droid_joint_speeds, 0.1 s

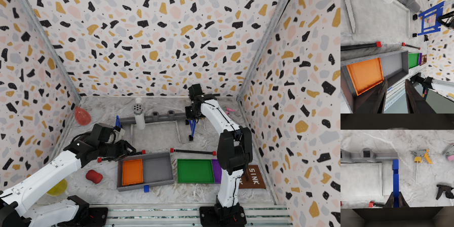R joints 14 111 98 -53 4 7, 456 -200 154, 41 4 -91, 10 -99 1, 10. L joints -26 66 46 -34 25 -43, 234 106 167, 30 -62 -72, 2 -75 66, 34. Camera -128 -58 873, 64 -2 -77, -1 -100 1

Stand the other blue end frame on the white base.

[0.08, 0.00, 0.00, -0.01, 0.03, 0.07, 1.00, 0.00, 0.00, 0.00, 0.00, 0.00, 0.00, 0.63]
